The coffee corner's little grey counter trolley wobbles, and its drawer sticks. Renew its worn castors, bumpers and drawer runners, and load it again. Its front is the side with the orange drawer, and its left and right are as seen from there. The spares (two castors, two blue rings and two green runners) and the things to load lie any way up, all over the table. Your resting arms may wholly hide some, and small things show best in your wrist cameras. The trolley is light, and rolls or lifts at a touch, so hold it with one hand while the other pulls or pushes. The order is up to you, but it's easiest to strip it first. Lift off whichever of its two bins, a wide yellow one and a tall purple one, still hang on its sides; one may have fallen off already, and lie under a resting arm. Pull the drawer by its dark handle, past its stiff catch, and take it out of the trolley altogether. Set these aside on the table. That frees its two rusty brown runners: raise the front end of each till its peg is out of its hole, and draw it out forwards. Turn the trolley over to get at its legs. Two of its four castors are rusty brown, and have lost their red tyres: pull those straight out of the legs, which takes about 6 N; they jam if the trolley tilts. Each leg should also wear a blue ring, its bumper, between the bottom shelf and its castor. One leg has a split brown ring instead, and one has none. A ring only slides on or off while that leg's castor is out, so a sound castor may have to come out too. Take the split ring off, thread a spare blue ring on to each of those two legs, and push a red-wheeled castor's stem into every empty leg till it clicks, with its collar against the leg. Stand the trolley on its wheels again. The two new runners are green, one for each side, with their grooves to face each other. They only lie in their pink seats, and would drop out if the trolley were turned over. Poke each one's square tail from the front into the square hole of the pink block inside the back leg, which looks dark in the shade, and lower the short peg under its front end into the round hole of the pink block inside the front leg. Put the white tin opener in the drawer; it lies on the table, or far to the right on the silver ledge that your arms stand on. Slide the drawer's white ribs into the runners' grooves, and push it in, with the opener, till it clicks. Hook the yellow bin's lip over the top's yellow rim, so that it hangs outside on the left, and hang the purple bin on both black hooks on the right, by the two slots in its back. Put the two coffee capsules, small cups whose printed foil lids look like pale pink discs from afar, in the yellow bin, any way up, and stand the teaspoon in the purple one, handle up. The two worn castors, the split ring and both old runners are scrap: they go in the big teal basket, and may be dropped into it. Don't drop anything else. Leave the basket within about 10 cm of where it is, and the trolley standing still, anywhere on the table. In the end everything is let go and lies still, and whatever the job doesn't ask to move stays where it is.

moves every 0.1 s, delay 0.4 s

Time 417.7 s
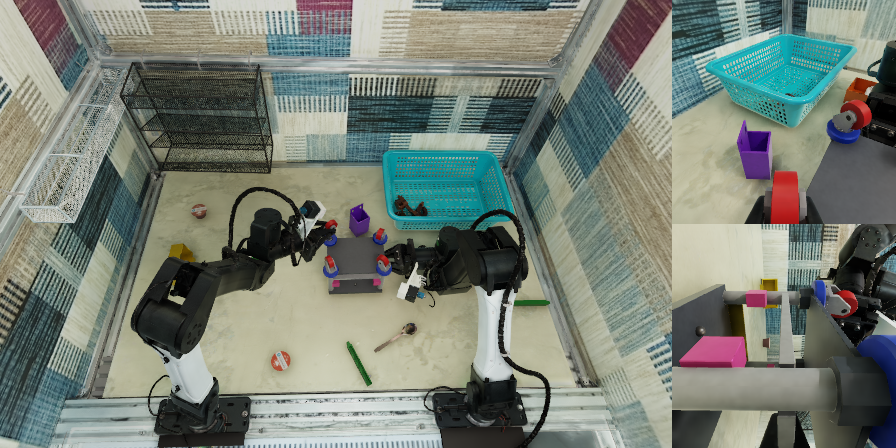C555 R526724381400500495500400501005 L499706393582525552554499416019

L500505496
L500505496
L500505497
L500506497497500501490
L500507497497501501490
L500507497497501501490
L500508497497501501490
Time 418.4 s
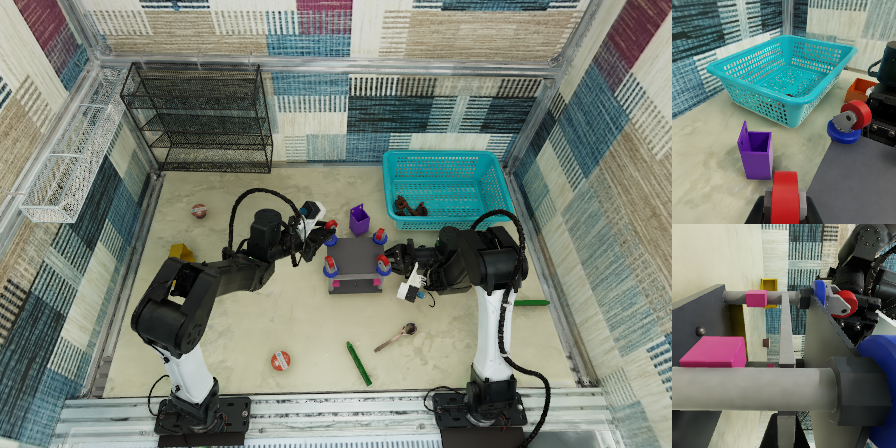C555 R526724381400500495500400501005 L499706393581525552554499416019

L500509497497501501490
L500510497497501501490
L500511497497501501490
L500512497497501501490
L500511497497501501490
L501511497496501501490
L501511497496501501490
L501512497496501501490
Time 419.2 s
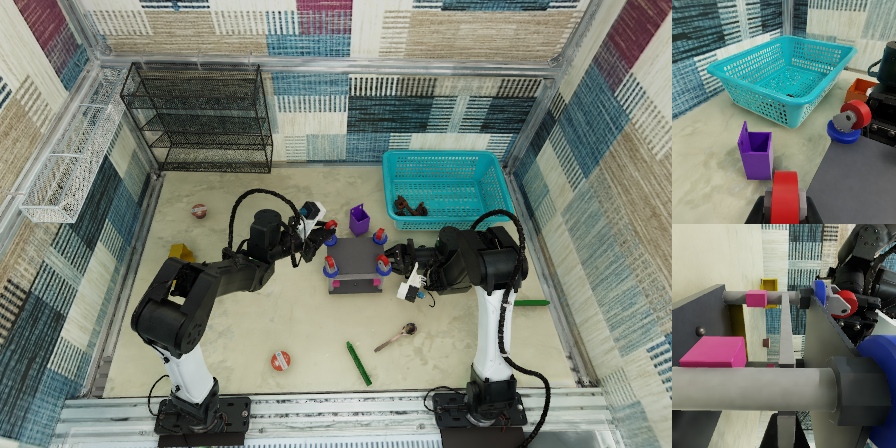C555 R526724381400500495500400501005 L499706393582524553554500416019

L500511497496500501490
L500511498496500501490
L500511498496500502490
L500511498496500502490
L500511498496500502490
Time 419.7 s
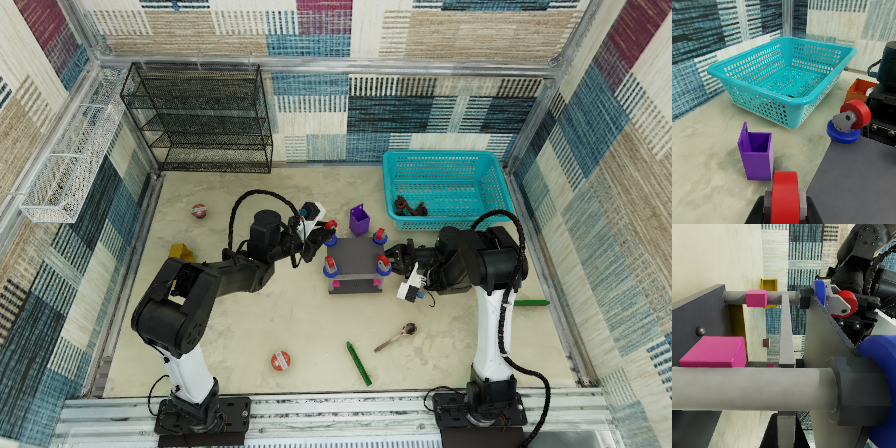C555 R526724381400500495500400501005 L499706393582524553554500416019

L500510498496500502490
L500510498496500502490
L500510498496500502490
L500510497496500502490
L500510498496500502490
L500511497496500502490
L501510496496501502490
L501510495496501502490
L501510494496501502490
L501510495496500502490
L500510495496500502490
L501511494496501502490
L501512494496501502490
L501513494496501502490
L501514494496501502490
L501514495496500502490
L500515495495500502490
L501516495495501502490
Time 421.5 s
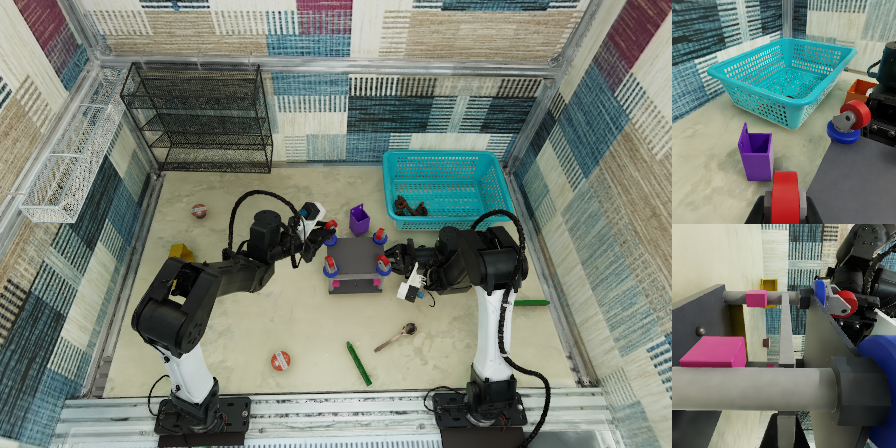C555 R526724381400500495500400501005 L499706393582523553554500416019

L501517495495501502490
L501517495495501502490
L500517495494500502490
L500516495494500502490
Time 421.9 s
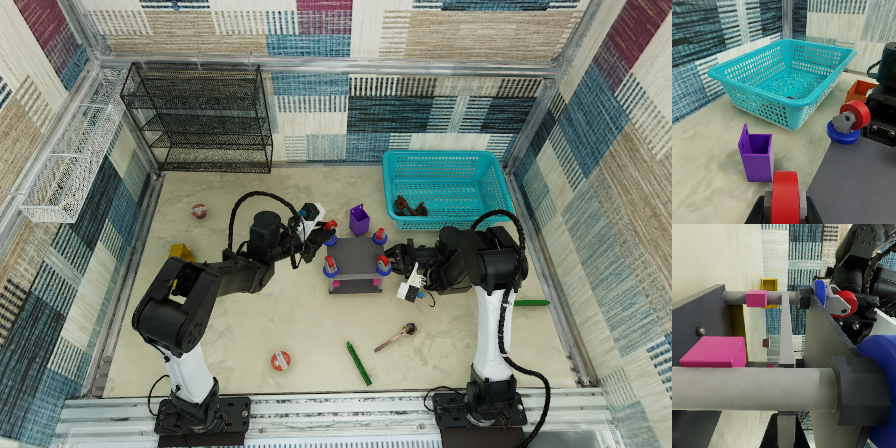C555 R526724381400500495500400501005 L499706393582523553554501416019

L500516495494500502490
L500516495494500503490
L500516495494500503490
L500516495494500502490
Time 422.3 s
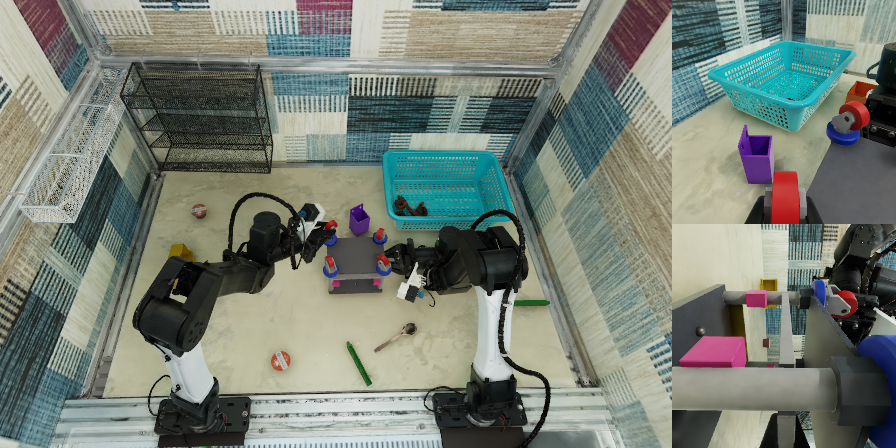C555 R526724381400500495500400501005 L499706393582522553554502416019

L500515495494500502490
L500515495494500502490
L500516495494500503490
L500516495494500503490
L500516495494500503490
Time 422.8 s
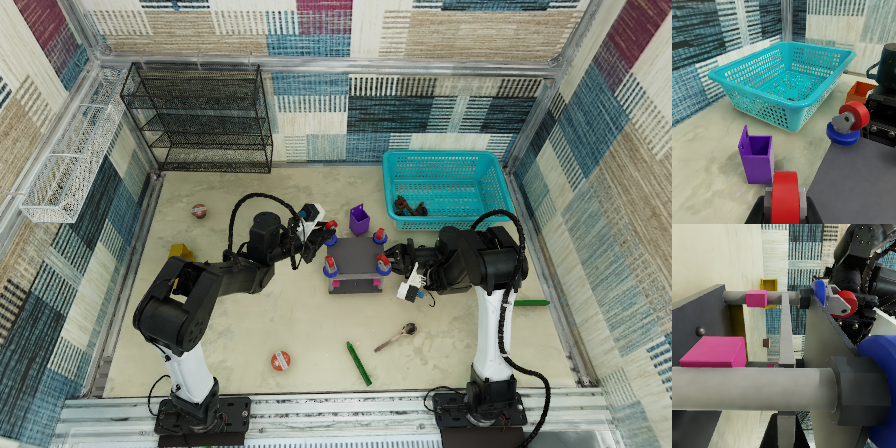C555 R526724381400500495500400501005 L499706393582521553554502416019

L500515495494500503490
L500515494494500502490
L500515493494500503490
L500515493494500503490
L500515492494500503490
L500515492494500503490
L500515492494500503490
L500516492493501503490
L500517492493501503490
L500518492493501503490
L500518492493501503490
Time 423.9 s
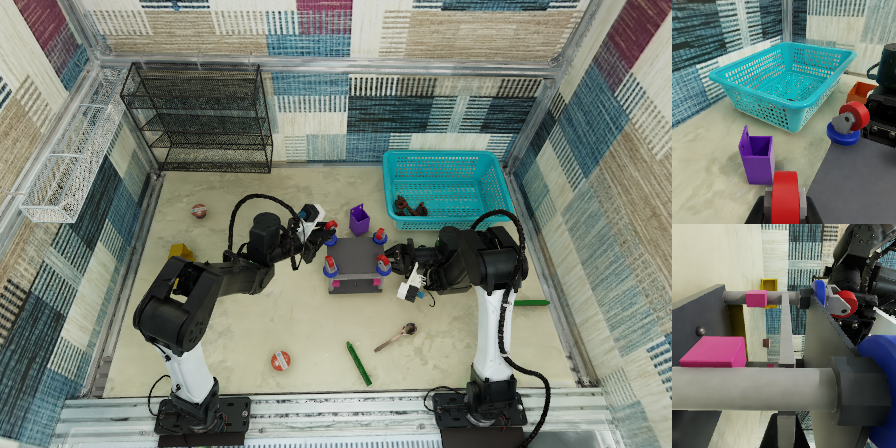C555 R526724381400500495500400501005 L499706393582521553554502416019

L500519492493501503490
L500520492493501503490
L500521493493501503490
L500522493493501503490
L500522493493501503490
L500521493493500503490
L500522493492500503490
L500522493492501503490
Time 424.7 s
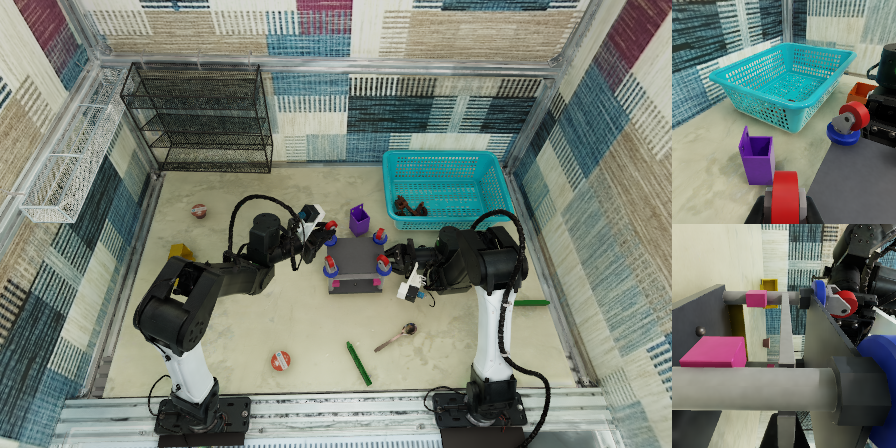C555 R526724381400500495500400501005 L499706393582520554554503416019

L501521493492501503490
L501521493492501503490
L500522493491501503490
L500522493491501503490
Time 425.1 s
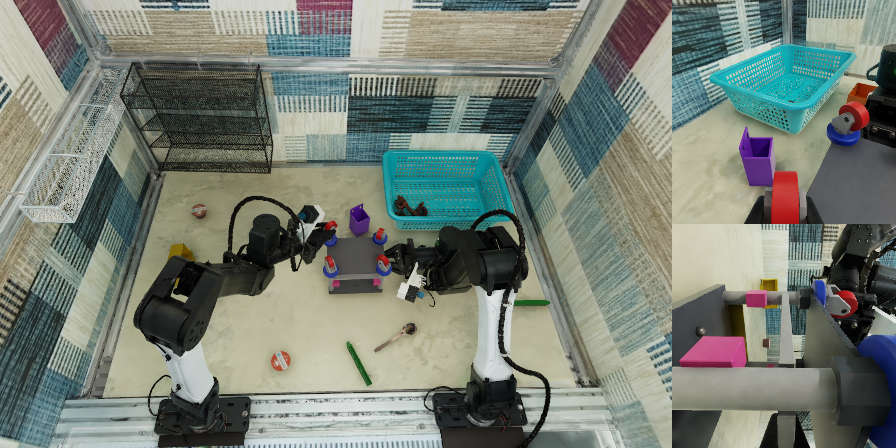C555 R526724381400500495500400501005 L499706393582520554554503416019

L500522493492501503490
L500522494492500503490
L500522494491500504490
L500522493491500504490
L501522493491501504490
L500500500500500500490
hold
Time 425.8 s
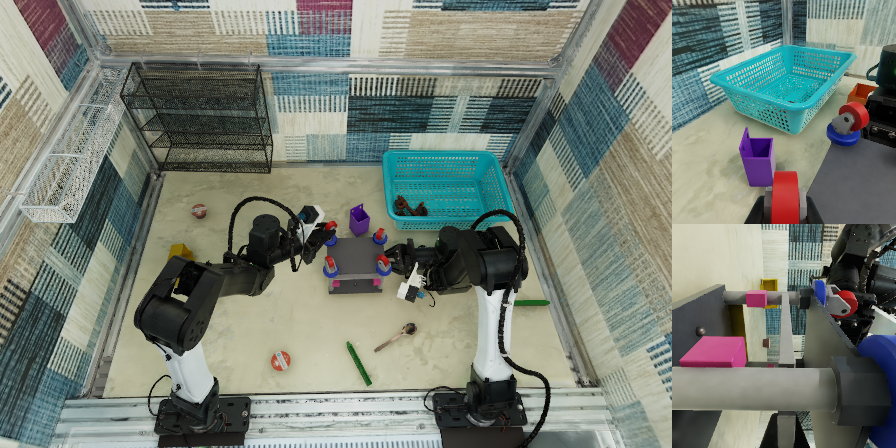C555 R526724381400500495500400501005 L499706393582519554554503416019

hold
L500502499
hold
L500501500
L500500500
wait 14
L500498500
L500499499
L500499498
L500499497
L500498497
L500499497
L500500497
L500500497
L500501497
L500502497
L500503497
L500504497
L500506497
L500507497
L500507497
L500507497
L500507497
L500507497
L500507497
L500506498
L500505498
L500505498
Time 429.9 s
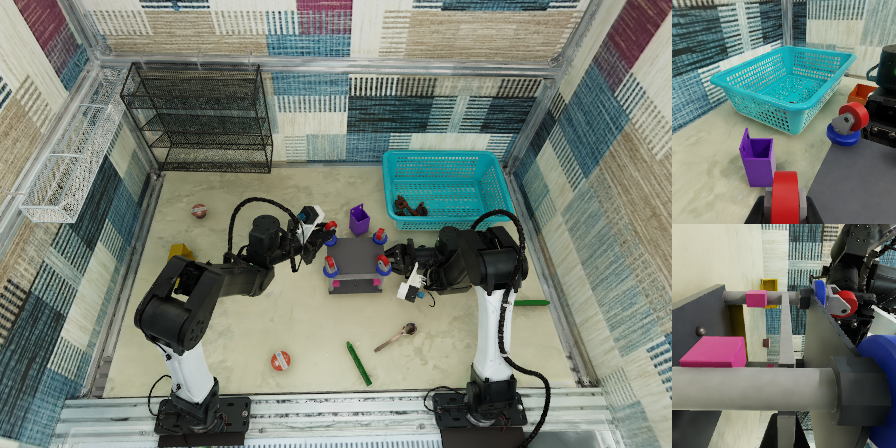C555 R526724381400500495500400501005 L499706393582518554554504416019

L500505498
L500505498
L500505498
L500505498
